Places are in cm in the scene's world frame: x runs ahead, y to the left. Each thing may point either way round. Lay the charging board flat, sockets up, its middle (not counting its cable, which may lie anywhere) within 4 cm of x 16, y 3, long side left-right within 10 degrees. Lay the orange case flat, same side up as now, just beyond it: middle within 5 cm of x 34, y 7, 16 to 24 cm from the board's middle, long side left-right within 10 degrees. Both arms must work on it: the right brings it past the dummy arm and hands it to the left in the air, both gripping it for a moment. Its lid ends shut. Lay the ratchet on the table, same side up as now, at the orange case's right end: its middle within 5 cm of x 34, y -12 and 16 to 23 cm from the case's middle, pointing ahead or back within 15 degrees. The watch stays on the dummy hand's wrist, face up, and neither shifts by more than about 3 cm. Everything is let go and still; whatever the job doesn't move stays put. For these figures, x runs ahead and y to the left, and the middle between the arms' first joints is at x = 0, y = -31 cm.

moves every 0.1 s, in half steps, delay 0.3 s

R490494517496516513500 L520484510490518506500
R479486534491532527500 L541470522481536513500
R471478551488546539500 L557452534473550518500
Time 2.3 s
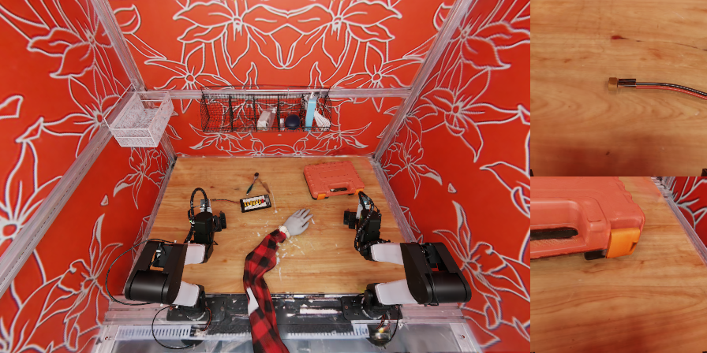C550 R605707372531544584595477477093 L438710371484548586599503517094

R475482552485556544500 L568446539471560519500
R481504540477562547500 L572468526463562522500
R483520530471564546500 L575488514455564525500
R484524519471564546486 L573502509454566527500
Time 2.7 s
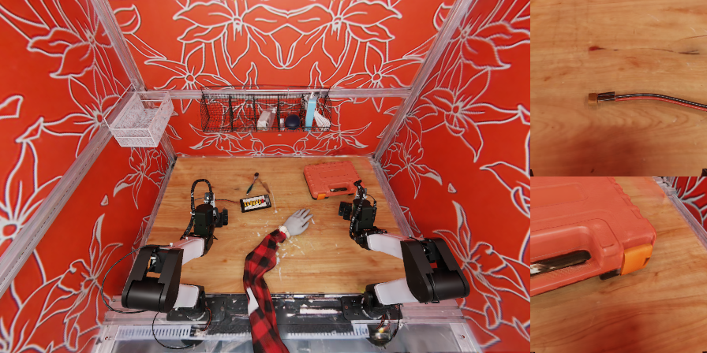C550 R599701382534550580593492465093 L445703377496554584600509499094

R485520513473564547486 L570510507452568526500
R485520508474562545481 L565514503455568525500
R483520507472562544488 L565510503456568523500
R478522509472560544482 L568510502457568524500
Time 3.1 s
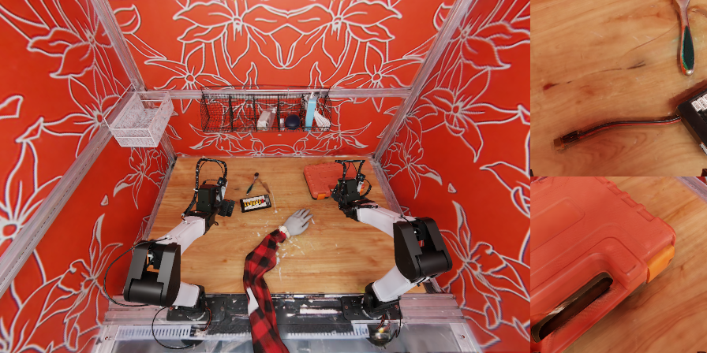C550 R594701392539567564580509441080 L455698384512568572593518468094

R471524510471558546488 L567510499458568522500
R469524509471558546482 L565514498457568521500
R467524509470558548488 L563516495457566521500
R468524507470558548482 L561516494456566523500
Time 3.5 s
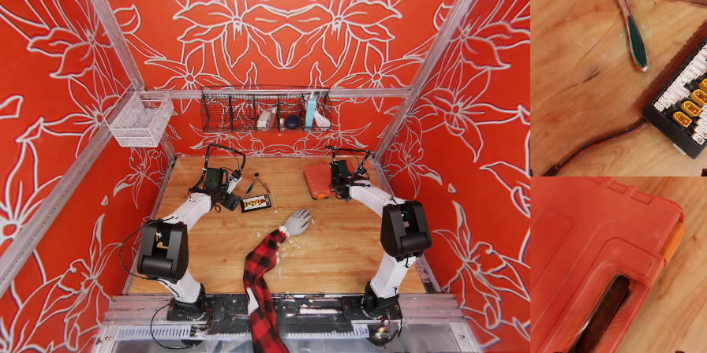C550 R591701399537580547557520421057 L465698390522582553576520438094

R468524507469558547488 L561516489456566523500
R484524488473544534494 L560514487454566522500
R499522471475530519500 L555514482452566521500
R506520456479516507500 L533514467459548516500
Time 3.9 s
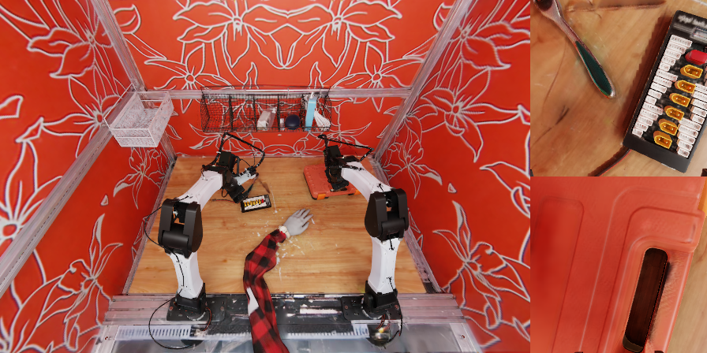C550 R583701408526591533530525408034 L475699396525592531551515415094

R507512468483510503500 L510514452468530511500
R509508482489506499500 L494512439472516507500
R508506488492504498500 L496502458481508502500
R510506489492504498500 L499500475489506499500
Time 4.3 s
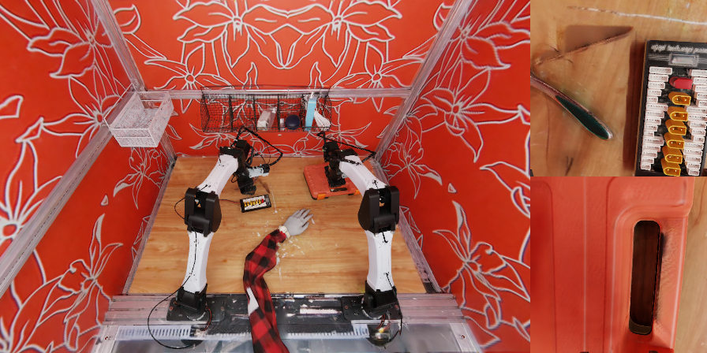C550 R582703407521595524518521404034 L484701399522597513527507404094

R509506491494504499500 L502498483492504498500
R509506491494504499500 L502498486494504499500
R509506491495502497500 L502498486494502499500
R509506491493502497500 L502498487494502499500
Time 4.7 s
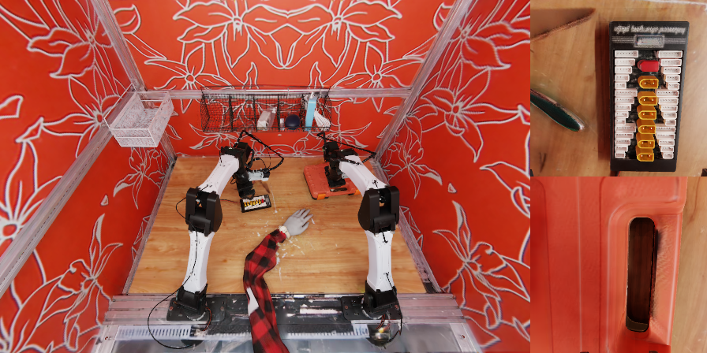C550 R582703406520595524517520404034 L483701395521598507525502403094

R511506492493502497500 L502498487494502499500
R511506490493502497500 L502498487494502499500
R511506492495502497500 L501498489495502497500
R509506491495502497500 L501498489495502497500
R511506492495502497500 L501498489495502497500
R510506489493502497500 L504498487494502499500
R510508489493502497500 L504498487494502499500
R510506489493504497500 L503498488495502497500
R511506490493502497500 L502498492
R511506492493502497500 L502498492
R511506492495502497500 L503498493
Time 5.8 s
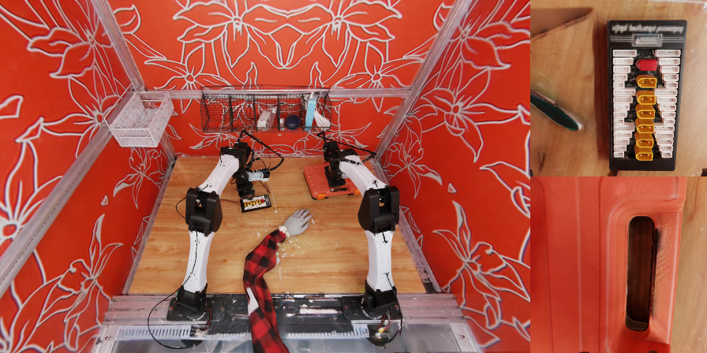C550 R581703406520595524517520404034 L483702395520598507524502403094

R511506492495502497500 L504498491
R535522483492504503500 L517522484494502508500
R559536475492504507500 L529548476491502518500
R562536472492502507500 L530556474490500522500
R565528480500500509500 L529578472488498525500
R552512494510496511500 L519584478490494526500
R533500500513494511500 L504570487491494522500
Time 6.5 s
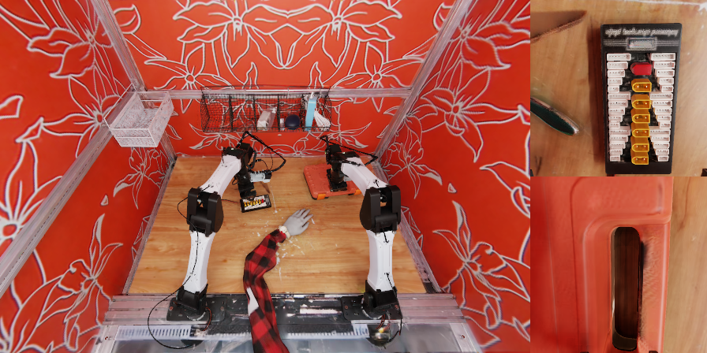C550 R588712402518597516513514402034 L487704393517598505522502402094

R524506509517494506500 L498560495495494515500
R516512512520494505500 L495552497497494510500
R513516511519494502500 L495546497497494505500
R512506512523496502500 L497544496497496505500
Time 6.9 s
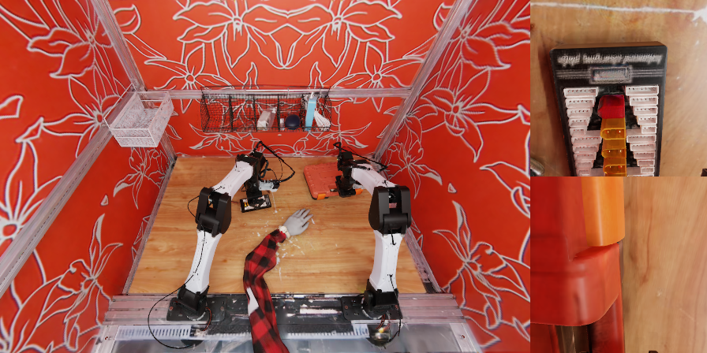C550 R595717401513597519511518402034 L490714390507600501522500402094

R513498511521496501500 L499540497
R512492508519496502500 L498540495
R513494506517498502500 L499540493496498505500
R513498506515498501500 L499540493496498505500
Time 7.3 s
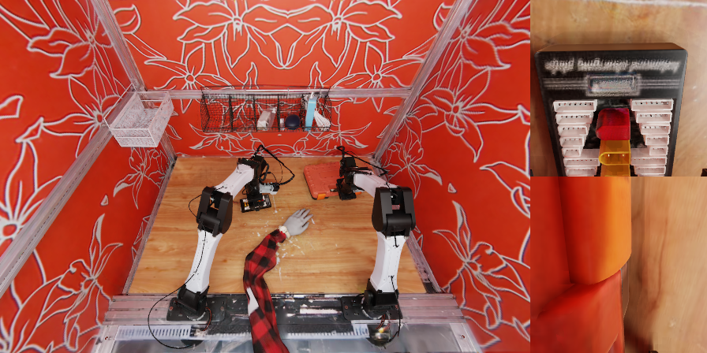C550 R596721402510595529513528405034 L490718391507600502523501403094

R511498505512498499500 L499532493496498505500
R510500507523498502494 L497526492496498505500
R510502507535498506494 L497520492496498505500
R507502508545498508494 L498520490496498505500
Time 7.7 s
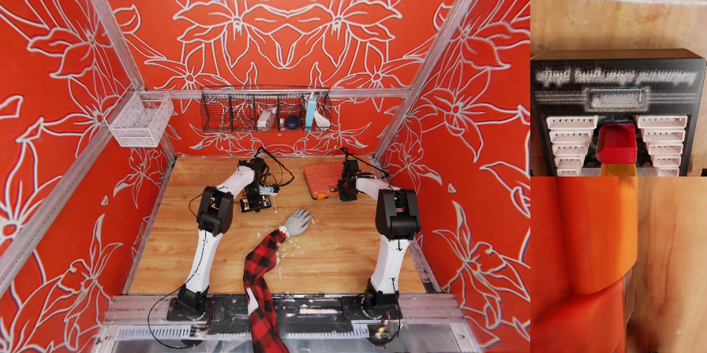C550 R596721403509593537512536407034 L490722391506600503523501403094

R508500515549498508500 L496518489493498505500
R508502511533498505500 L497520488493498505500
R508504506517498502500 L496518489493498505500
R507506503 L498514490496498505500
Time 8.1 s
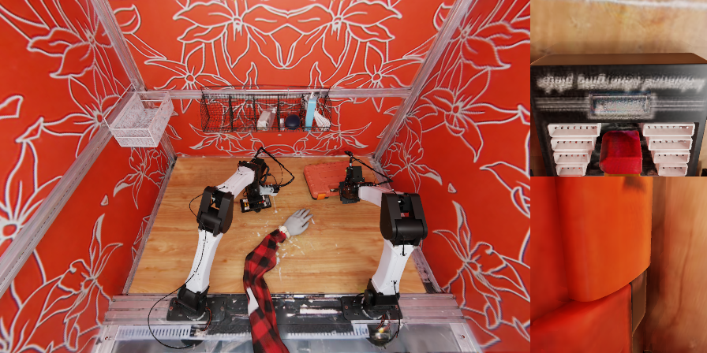C550 R596720405505583556511556418026 L490722391507600503523502403094

R507506499 L497512492496498505500
R505506498 L497514492496498505500
R505506498 L496514489496498505500
R505506498 L498514490496498505500
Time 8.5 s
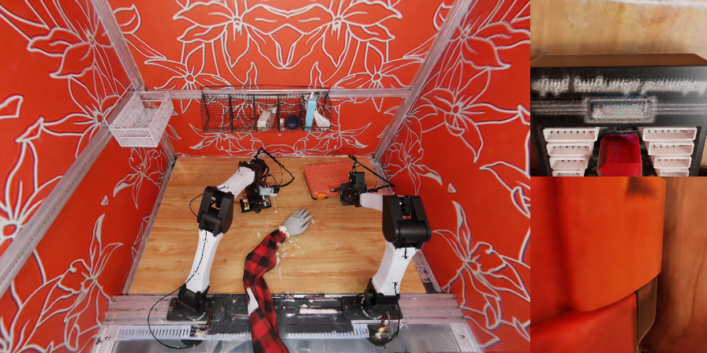C550 R597720405503578562510562422026 L490723391507600503523501403094

R507506499 L496514489496498505500
R507506499 L496514489496498505500
R505506498 L496514489496498505500
R505508498 L496514489496498505500
R505508498 L496514489496498505500
R505506498 L496514489496498505500
R505508498 L496514489496500505486
R504510500 L496514489496500505486
R504510500498500499484 L496514489496500505460
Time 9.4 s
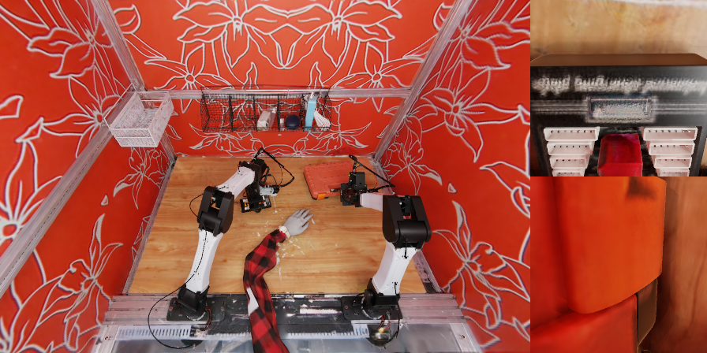C550 R597720405503578563510562422026 L490723391506600503524501403094

R504510500498500499484 L495512491496500503460
R505510498496500498490 L495514491495500502460
R505510498497502501491 L495514491495500502460
R505510498497502501491 L495514491495500502460
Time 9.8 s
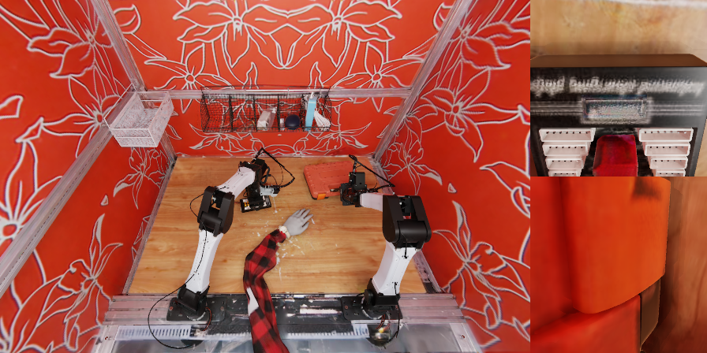C550 R597720406503578563511562422020 L490723391506600503523501403067

R501460516510502503490 L491480487
R496408531522504504490 L487448481
R493352548537504507490 L481418475
R488298563551506509490 L473390465
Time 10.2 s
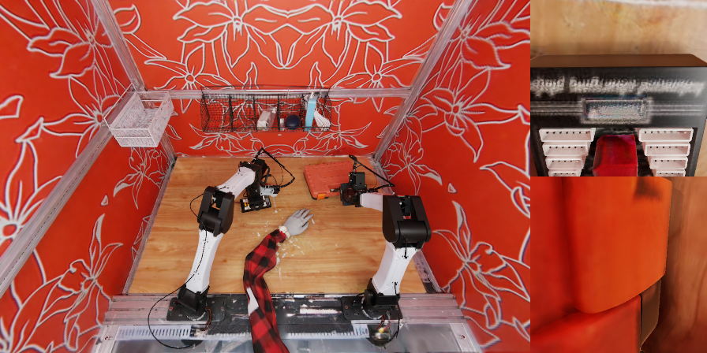C550 R597720406503578563512562422020 L490723391506600503523501403067

R482280560549508514490 L453382444502504501490
R477266562549510517490 L436378429508508497490
R471256566548510521490 L416400411508512497490
R466250566548512525490 L408426409509514495490
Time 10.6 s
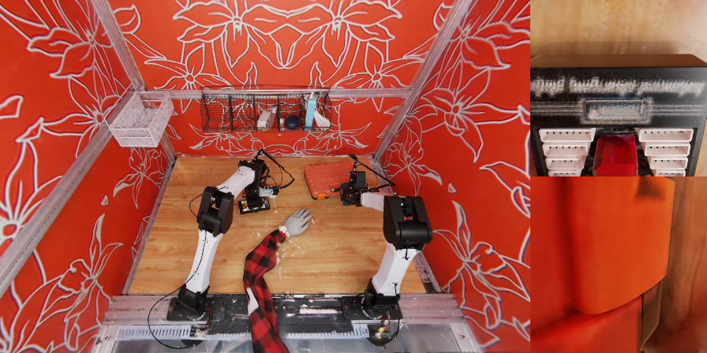C550 R597717404503580560511559420019 L488718385503600497523496403067

R458242564544514528490 L411452413511516496490
R453238562543514532490 L416464415511518496490
R449242551537516533490 L419468419513518495490
R448250544532516535490 L419470423516518494490
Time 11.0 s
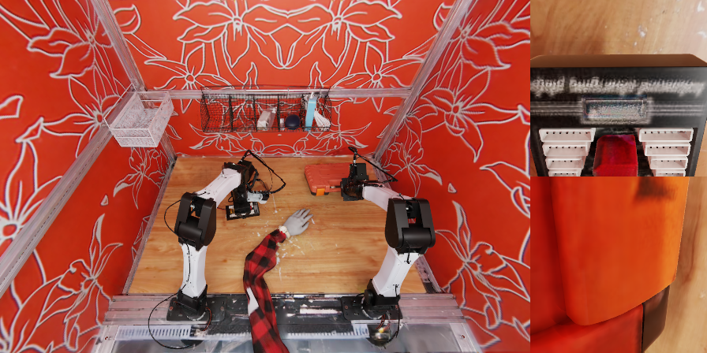C550 R593708403501584554504554416019 L473708367503600495520494402067

R450258529526514533490 L418480421513518495490
R451272519520512527490 L419488419513518495490
R454294504510512525484 L420498417511518496490
R461312499504512520485 L421502415511518496490
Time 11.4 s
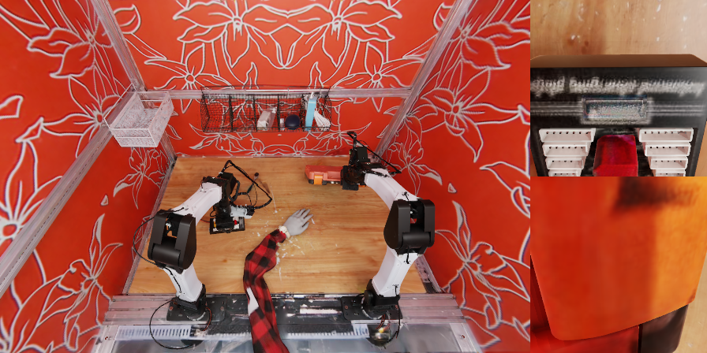C550 R588689405496587550491549413016 L459707351504600496514495401067

R467328513520508518486 L423508416510520498490
R474342521535506515486 L423514416510522498490
R481362522543504512490 L440524436510520498490
R484374524544502510490 L456530457507520499490
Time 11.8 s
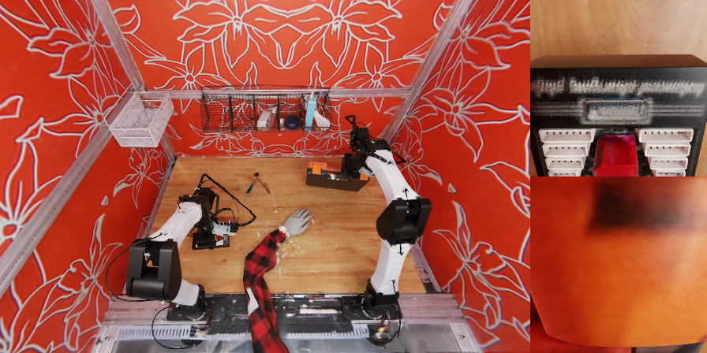C550 R584677402494594533483532407015 L445710335504600497511496401067

R483372530547500509490 L476532482509518500490
R484370539551500509490 L482532496509514500490
R484368543553500510490 L486532502511510501490
R484368543553500510490 L487534505511506501490
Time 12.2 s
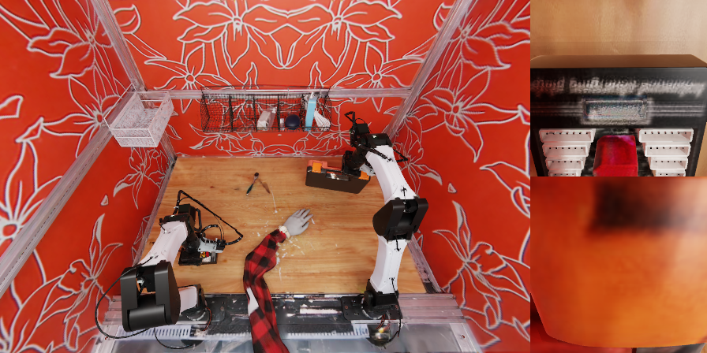C550 R584676399494595529481528406015 L437717324505600496505496400067

R484368543553500510490 L489520508509504500490
R484368543553500510490 L492506512506504501490
R484368543553500510490 L494502508
R484370543551500509490 L494502508
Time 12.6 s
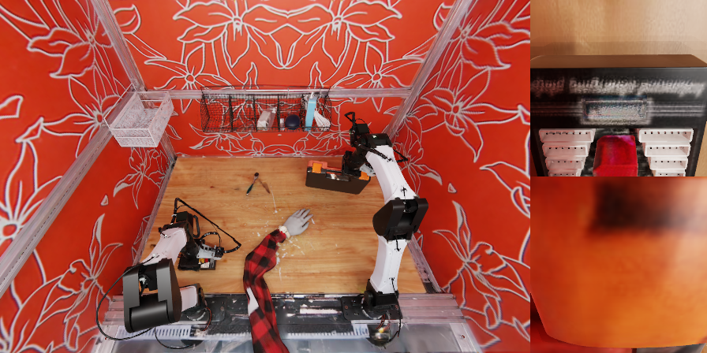C550 R584676399494595529481528406015 L436723322506600497503497400067

R485374541551498509490 L494498508506502501514
R487388536546498506490 L494496508504502500514
R489406528539498506490 L494492508504500502523
R491414522534498503490 L497488507504500502511
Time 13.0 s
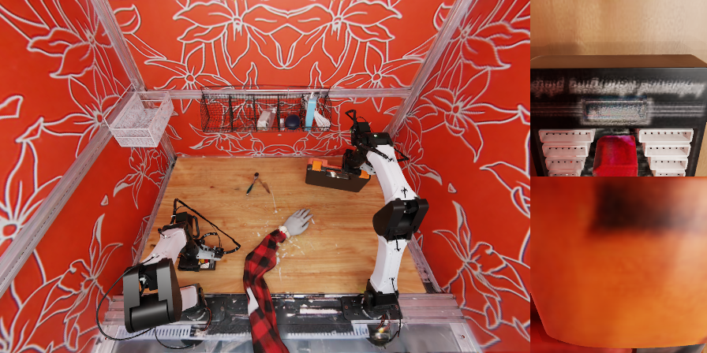C550 R583672401493593535480533408015 L435723322506600498502497400068

R491416522533500505490 L497470505502500501506
R493416523533500505490 L498454508
R493416523534500503490 L497424512
R493416523534498503490 L497404512
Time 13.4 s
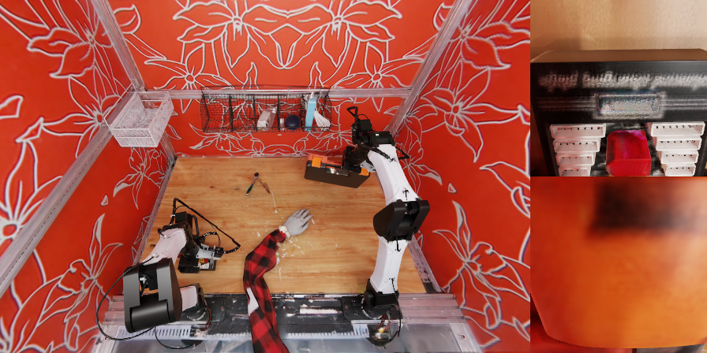C550 R583670402492593537480535408015 L435723323505600499502499400089

R493416523534498503490 L499392511
R494416522534498503490 L503390508
R494416522534498503490 L504422495495500497500
R493416523534498503490 L506454487492500498500
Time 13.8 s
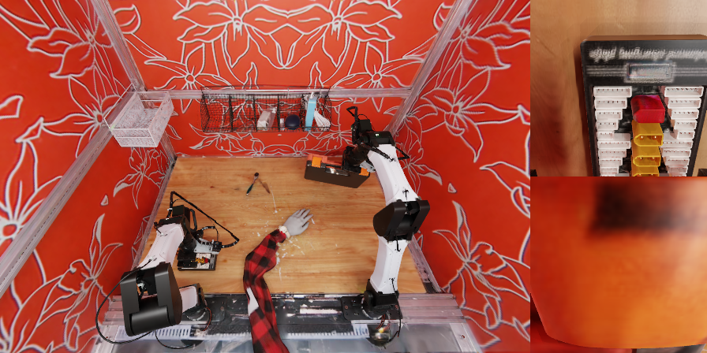C550 R583670402492593537479535408015 L434711327504600503502503400089

R493416523534498503490 L507484477490500497500
R493416523534498503490 L504488482492500498500
R493416523534498503490 L503486490
R493416523534498503490 L501486494
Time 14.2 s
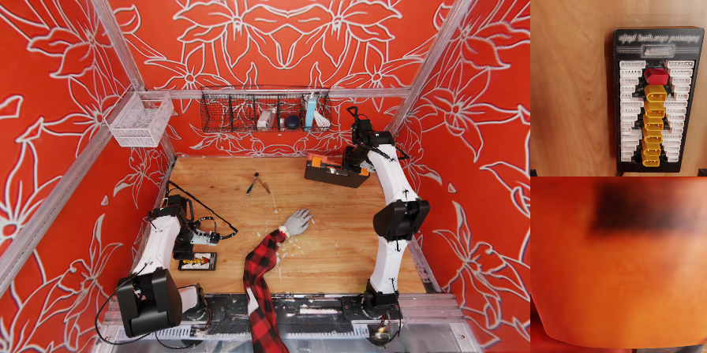C550 R583670402492593537479535408015 L434703328505600501501501400089

R493418523534498503490 L502486496
R495426524531498504490 L502486496
R497444525525500503490 L502486496
R496468527519500502490 L502486496
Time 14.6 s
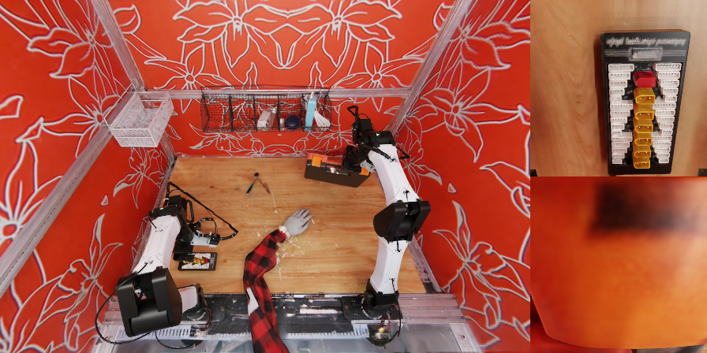C550 R583667401491591540479537410015 L434703327505600500501500400089

R498486528513500502490 L502486496
R498494528511500501490 L501486498
R499494526511500501490 L500486500
R499494526511500501490 L500488500
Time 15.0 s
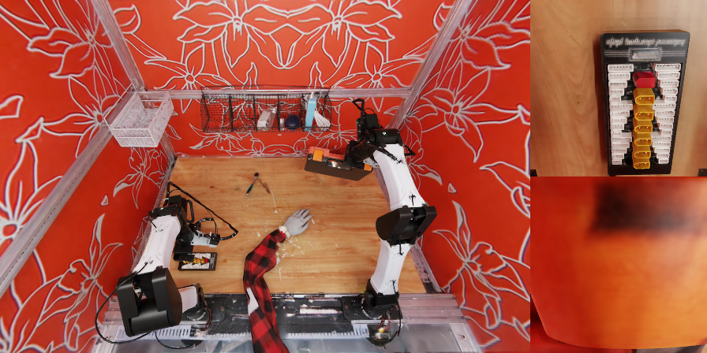C550 R582661401490588546479543412015 L434703327505600499501499400089

R499494526511500501490 L500492500
R499494526511500501490 L500492500
R498494528511500501490 L499492502
R499494526511500501490 L499492502
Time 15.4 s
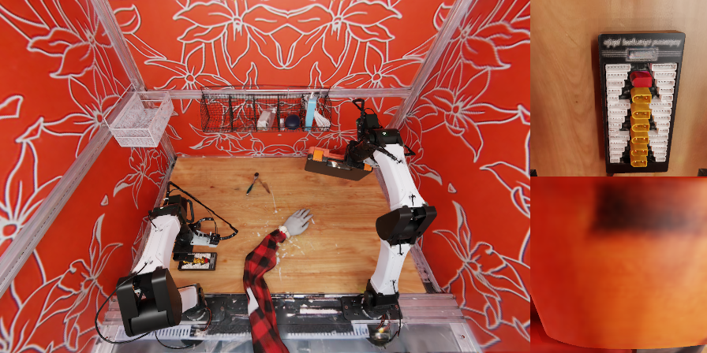C550 R582661401490588546479543412015 L434703327505600499501499400089

R499496526511500501490 L499492502
R499496524509500500490 L499492502
R498496523509500500490 L499492502
R499498521508500502490 L499492502
R499498521508500502490 L500494500
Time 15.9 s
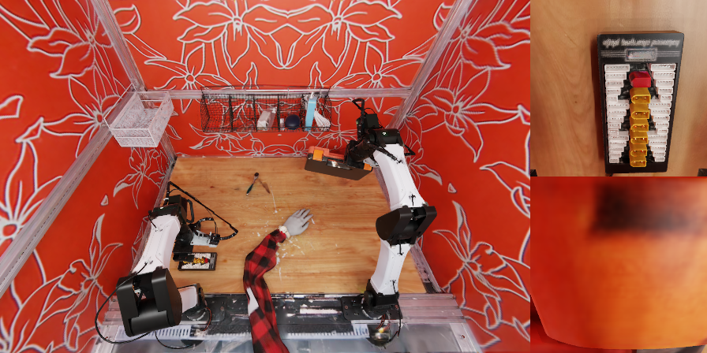C550 R582660402490588547479544413015 L434703327505600499501499400089

R499498521508500502490
R499498521508500502490
R499498521508500502490
R499498520506500501490
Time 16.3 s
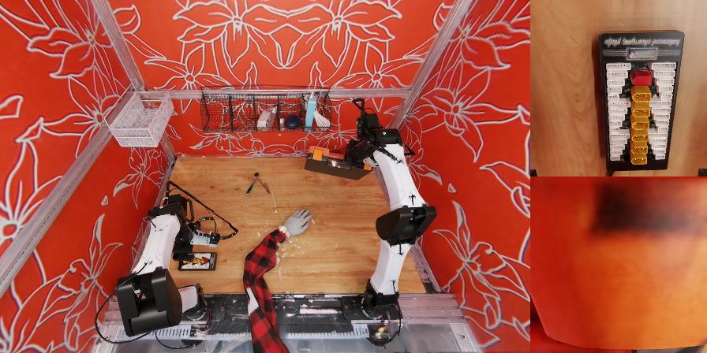C550 R582660402490588547479544413015 L434702327505600499501499400089

R498500517
R500502513
R501504512
R499504511
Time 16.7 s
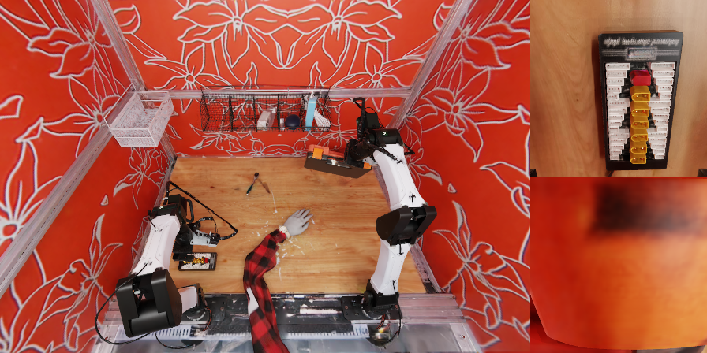C550 R582660403490587549479546414015 L434702327505600499501499400089

R499504511
R501504512
R501504512
R501504512
R501504512
R501504512
R501504512
R490506511503498499490 L531480528506470501478
R481506513 L560460555513442502478
R463510513503494499490 L584444578517416497476
R449512513502492501490 L586442584515394492488
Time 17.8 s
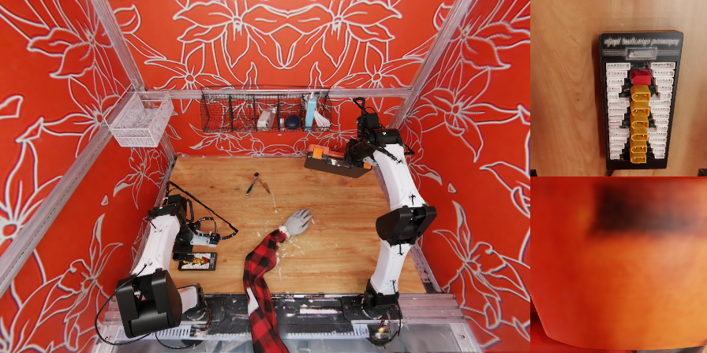C550 R582660403490587549479546414015 L435701327505600500503500400081

R436516514502492501490 L586448584512376484493
R428520516502492501490 L588448584512368479500
R422524516502492501490 L588448584511362472500
R416530517500490500490 L585450585510360465500
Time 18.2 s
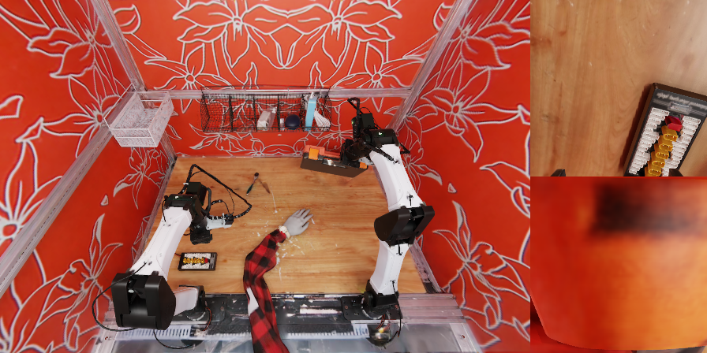C550 R575659403487586549483547413015 L450690341505599512539510409057

R412536518501490498490 L580452587508360460500
R407542518499490497490 L581452590509362458500
R404546516499492497490 L582452593507366452500
R402548515499492497490 L584452593507368448500
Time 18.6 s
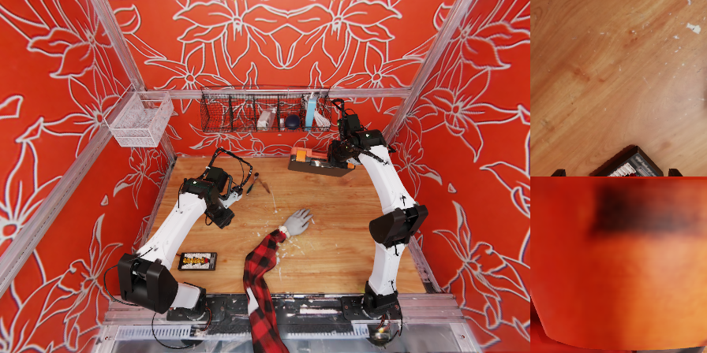C550 R561659401482586548490547412015 L464681352509597521586504449057

R406544510501494498490 L582452593504368444500
R411538510503494499490 L582452593504370442500
R418532509504494497490 L584452593500372440500
R424534510504496497490 L582454593499374437500
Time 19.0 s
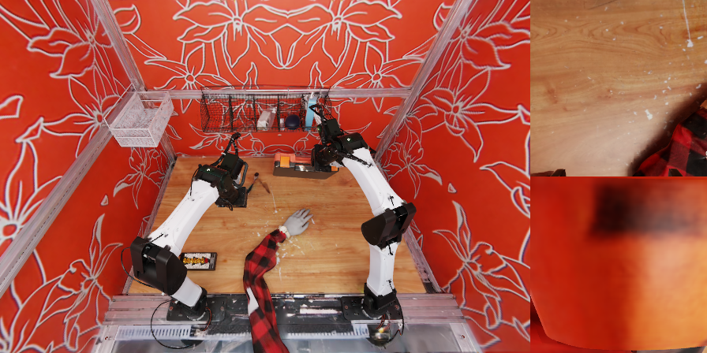C550 R544663398477586545498546411015 L477672363515594530598482508057

R437536512504498497490 L580456592494378433500
R443534513504500495490 L577458588491380431500
R455528514504502495490 L577458590488382428500
R465528518504504495490 L577460586487386425500
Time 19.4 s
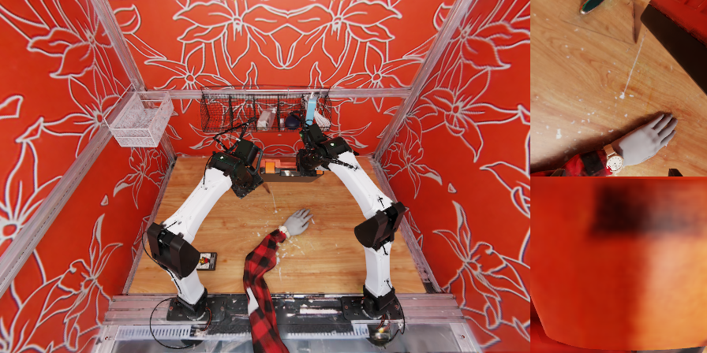C550 R530665394472586543504545411015 L491664374521589540569457559057

R479526525504506495490 L549482559488416447500
R492524530504506495490 L523502535491448469500
R500518533506508496490 L504514520493472488500
R501516534507508495490 L498516517495484496500
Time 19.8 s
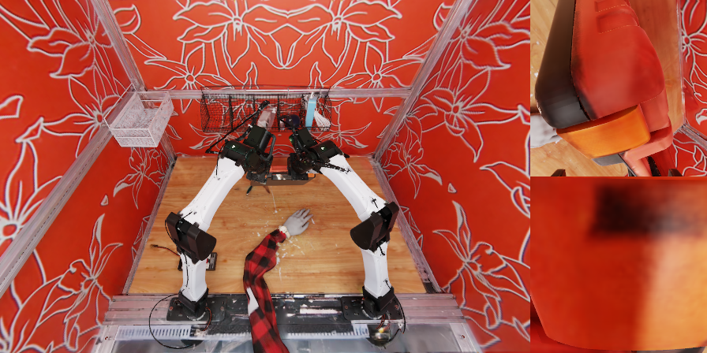C550 R524667391471586541507545411015 L504655385529582550513445583057

R502516532506508496490 L500514518498490499500
R502516532506506496490 L502514519502494501500
R501518529504506495490 L502514519
R501518529504506495490 L502516519
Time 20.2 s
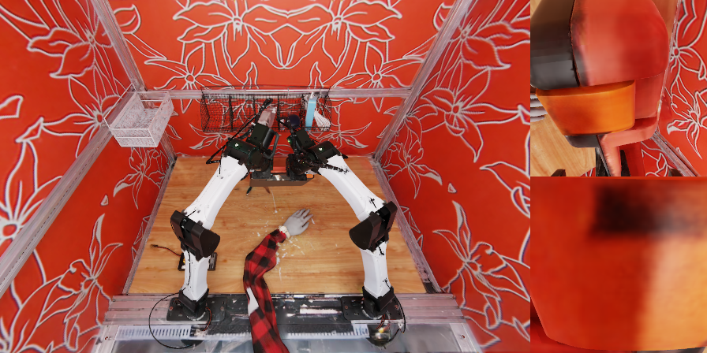C550 R523667391471586542507545411015 L504655385529582549501449586057

R500518529504506495490 L502516519
R501518529504506495490 L502516519
R501518529504506495490 L502516519
R501518529504506495490 L502514519
R501518529504506495490 L504512515
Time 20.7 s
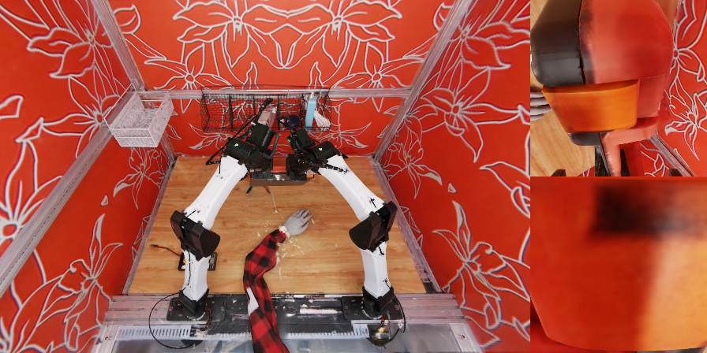C550 R523667391471586542507546411015 L504655385528582549500448586057

R501518529504506495490 L504510511
R500516527504506495490 L503508508
R500508522505504498490 L501508507
R499496515506504501490 L502508505
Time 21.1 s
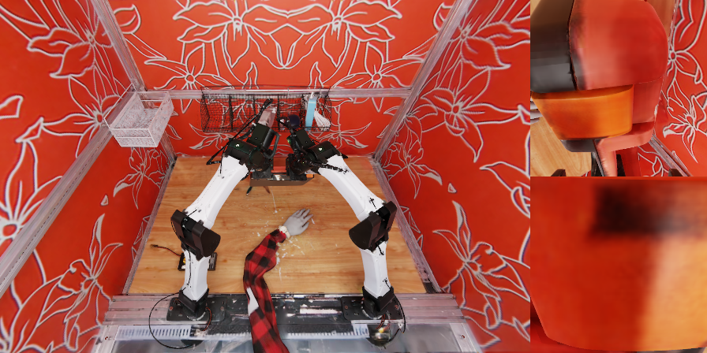C550 R523668392472586542507545411015 L504656387528582551499447585057

R499486511507502503490 L502508505
R497484510507502503490 L502508505
R498486508507502503490 L502508505
R498486508505502503490 L502508505
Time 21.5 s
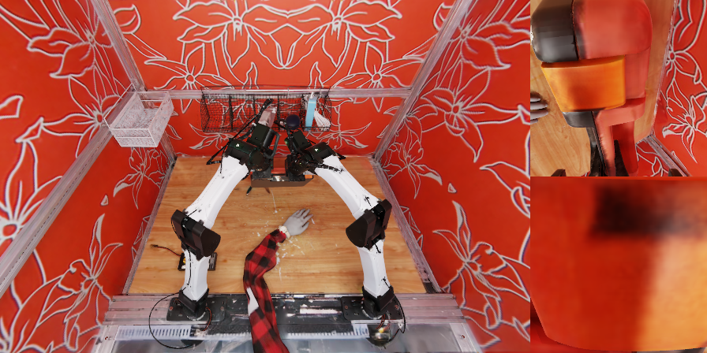C550 R523671394475587542507545411015 L504656387528582551499447585057

R499486506505502503490 L502508505
R501486507 L502508505
R499488506 L502508505
R501488507 L502508505
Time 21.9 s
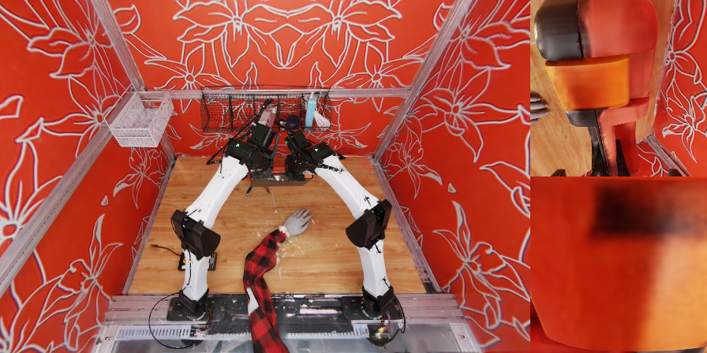C550 R523671394474587542506545411015 L504656387528582551499447585057

R499488506 L502508505
R499488506 L502508505
R499488506 L501504503
R501488507
R501488507
R499494502502500501490 L512522508
R499500497500500500490 L523542513504502500500
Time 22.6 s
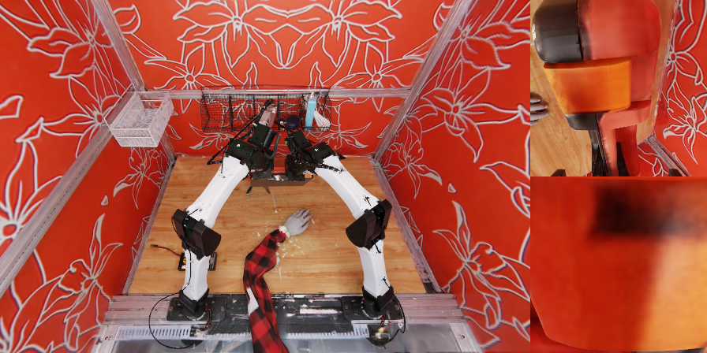C550 R523671394474587542506545411015 L504657387527582551499448585057

L529554518505504498500
L533544520509504495500
L529512527515502492500
L520506527512500493500
L511496519509500495500
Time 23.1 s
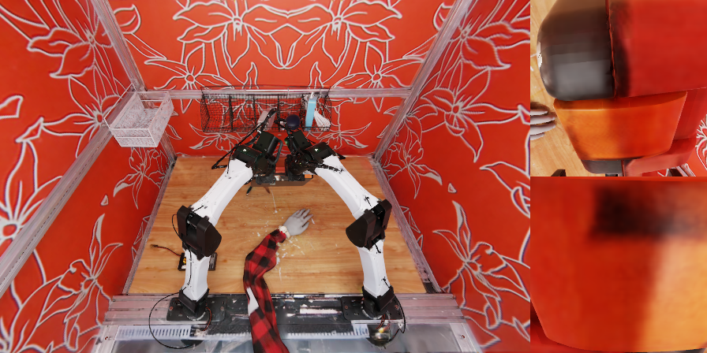C550 R523671394475587542506545411015 L507668389526583548502449586057

L511500519506500496500
L510510516
L509516518
L507514512
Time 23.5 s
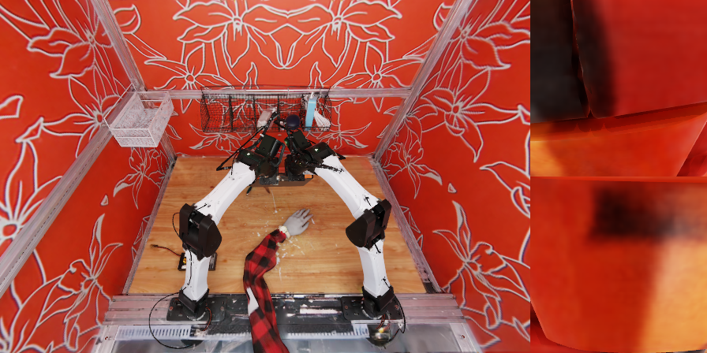C550 R523671394475587542506545411015 L510669392529581552500446584057

L505514509500500500494
L505514507500500500494
L505512507500500500488
L505512507500500500490
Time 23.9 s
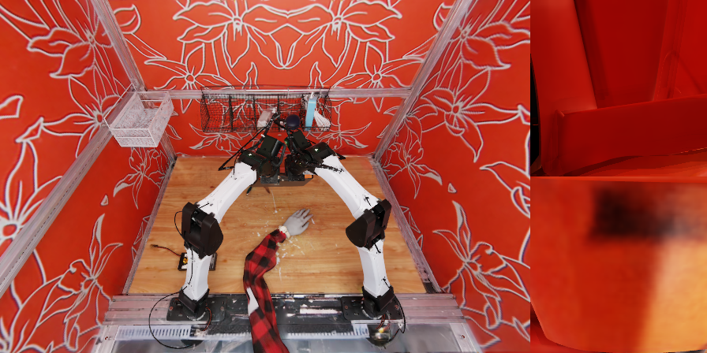C550 R523671394475587542506545411015 L511671394529580552500445584055

L502506505500500500485
R498496499 L501498503501500498486
R499494497 L498494504501500498493
R499496497 L497494505503500499465
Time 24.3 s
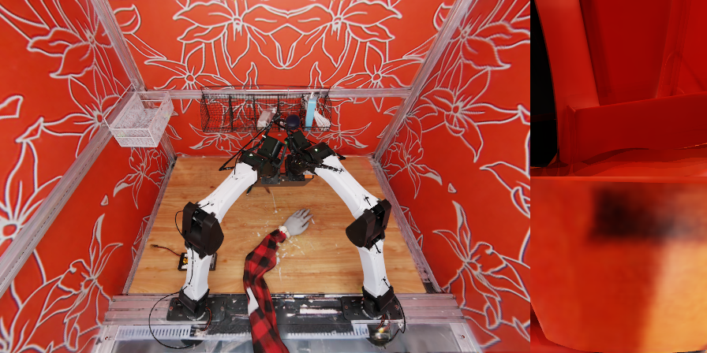C550 R524672395475587543505545411015 L512672393529581552502446584041

R499496497 L497494505503500499465
R499494497 L493498501500500500484
R499492497 L493498501499500502484
R499492497 L493498501499500502484
